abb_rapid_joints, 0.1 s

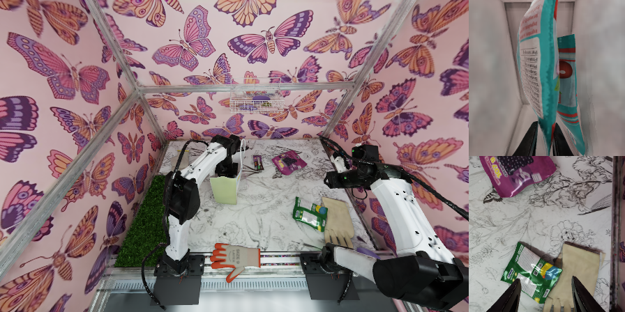R joints -12 72 71 -65 -5 -11, 276 -352 212, 41 -1 -91, 0 -100 1, 50. L joints -30 120 111 -82 2 -21, 346 104 138, -2 -3 -100, -13 -99 3, 16. Camera -52 71 797, 63 0 -77, -1 -100 -1
T_ROB_R: MoveAbsJ [-11.8,71.7,70.6,-65.0,-4.6,-11.5], vmax, fine, tool0;
T_ROB_R: g_MoveTo 50.3;
T_ROB_L: MoveAbsJ [-29.6,119.7,111.1,-81.9,1.8,-21.2], vmax, fine, tool0;
T_ROB_L: g_MoveTo 16.3;

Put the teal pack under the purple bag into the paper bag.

T_ROB_R: g_MoveTo 49.6;
T_ROB_L: MoveAbsJ [-29.4,121.6,114.4,-89.5,2.3,-21.5], vmax, fine, tool0;
T_ROB_L: g_MoveTo 27.7;
